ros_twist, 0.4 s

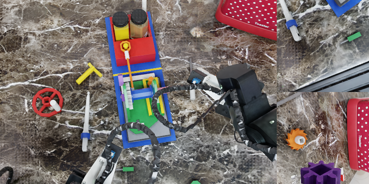R 291 -223 153, 70 -11 -70, 63 -37 69, 21. L 62 94 150, 44 -3 -90, -42 -89 -18, 56. Camera 1 -2 853, 36 1 -93, 0 -100 -1

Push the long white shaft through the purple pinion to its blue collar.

right_twist: {linear: {x: 0.001, y: 0.000, z: -0.001}, angular: {x: 0.00, y: 0.00, z: 0.00}}
right_gripper: {position: 0.000}
left_twist: {linear: {x: 0.179, y: -0.027, z: -0.041}, angular: {x: -0.54, y: -0.73, z: 0.77}}
left_gripper: {position: 0.057}
